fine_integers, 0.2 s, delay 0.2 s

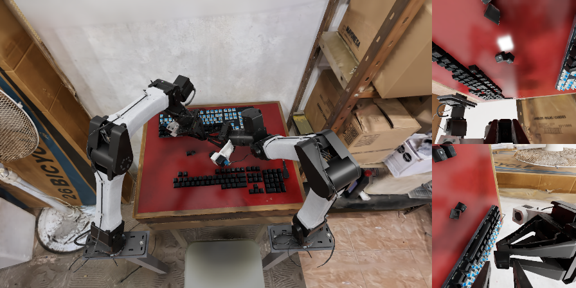R 336 -14 130, 30 89 -34, 10 33 94, 26. L 344 14 125, -17 -53 -83, 95 -31 0, 16. Camera -164 -28 853, 54 -1 -84, -4 -100 -1
33594,-1421,13012,3814,23950,16711,2575,34444,1389,12525,21940,15982,-6739,1557

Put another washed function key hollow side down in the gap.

33560,-1119,12908,3760,23951,16677,2598,34446,1386,12541,21940,15983,-6739,1238
